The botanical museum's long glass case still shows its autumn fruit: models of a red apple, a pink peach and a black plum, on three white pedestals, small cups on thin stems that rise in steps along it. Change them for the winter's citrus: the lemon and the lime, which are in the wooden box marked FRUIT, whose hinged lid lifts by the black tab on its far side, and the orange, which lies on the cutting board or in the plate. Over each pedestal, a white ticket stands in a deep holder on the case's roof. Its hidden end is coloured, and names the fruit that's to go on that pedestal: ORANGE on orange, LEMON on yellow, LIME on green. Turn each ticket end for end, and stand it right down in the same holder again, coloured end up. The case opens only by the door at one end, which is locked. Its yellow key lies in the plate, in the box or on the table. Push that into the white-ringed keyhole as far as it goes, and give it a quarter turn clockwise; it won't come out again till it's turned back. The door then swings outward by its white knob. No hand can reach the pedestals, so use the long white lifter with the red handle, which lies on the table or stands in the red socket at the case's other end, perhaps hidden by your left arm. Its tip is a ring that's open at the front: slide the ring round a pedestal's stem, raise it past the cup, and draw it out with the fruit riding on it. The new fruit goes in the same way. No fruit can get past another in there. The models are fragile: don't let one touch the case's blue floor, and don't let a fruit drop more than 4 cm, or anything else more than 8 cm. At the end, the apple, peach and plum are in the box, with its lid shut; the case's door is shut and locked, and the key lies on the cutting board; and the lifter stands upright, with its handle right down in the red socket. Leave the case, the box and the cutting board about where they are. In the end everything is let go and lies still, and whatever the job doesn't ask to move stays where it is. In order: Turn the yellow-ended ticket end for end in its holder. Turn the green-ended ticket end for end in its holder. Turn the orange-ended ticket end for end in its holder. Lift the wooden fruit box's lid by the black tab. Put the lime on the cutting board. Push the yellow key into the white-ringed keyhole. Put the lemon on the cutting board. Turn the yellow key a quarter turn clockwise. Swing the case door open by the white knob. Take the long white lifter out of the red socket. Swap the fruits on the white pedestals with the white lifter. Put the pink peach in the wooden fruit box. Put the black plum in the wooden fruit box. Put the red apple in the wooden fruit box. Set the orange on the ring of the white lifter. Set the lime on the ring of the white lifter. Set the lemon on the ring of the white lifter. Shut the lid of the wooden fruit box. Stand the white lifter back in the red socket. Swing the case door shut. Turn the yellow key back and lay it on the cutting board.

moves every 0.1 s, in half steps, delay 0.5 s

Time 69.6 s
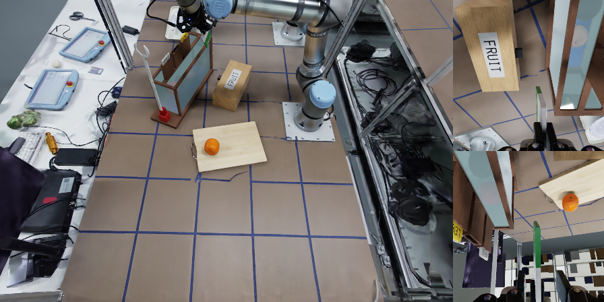C561 R482661491469552420593500463034 L477659477519587546407500537006

R496506490
R498504494500500500480
R498502496500500500493
R498502496500500500494
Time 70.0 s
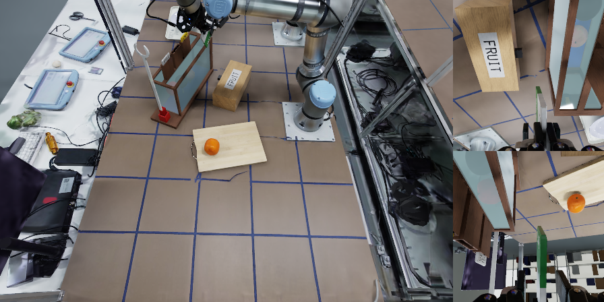C561 R479666484467552421593501463034 L477659477519587546407500537006

R498502498500500500494
L502500502502500500523
L502498502502500500523
L502498502502500500523
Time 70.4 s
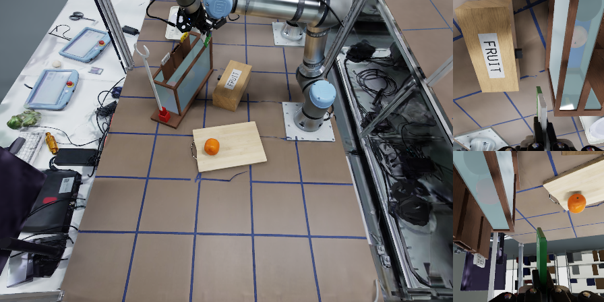C561 R479667482467552421593502463006 L476659477518587546407500537006

L502498502502500500523
L500490496500500500511
L498480490
R500500500496506490494 L493462480
R500500500492512482494 L487446470
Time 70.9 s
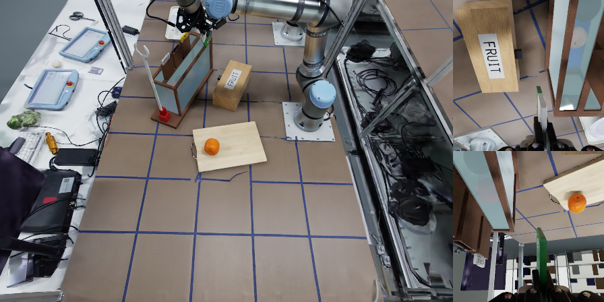C561 R478667482467551421593502463006 L476659477518587546407500537012

R500500500481528455494 L487448470
R502500500472544431494 L487452472
R502500500459564401494 L491468480
R500500500451578379494 L494480488
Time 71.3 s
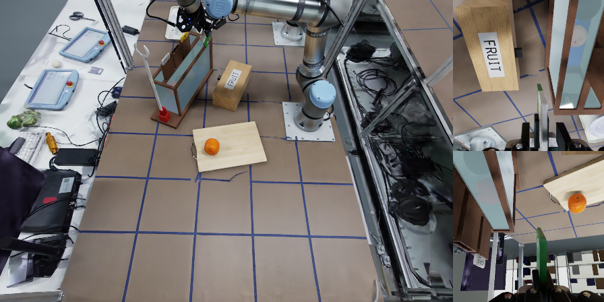C561 R478667482467552421593501463006 L476658477518587546407500537029

R500500500444588363494 L496490492
R500500500440594354494 L498496496
R500500500438598350494
R500500500436602344494
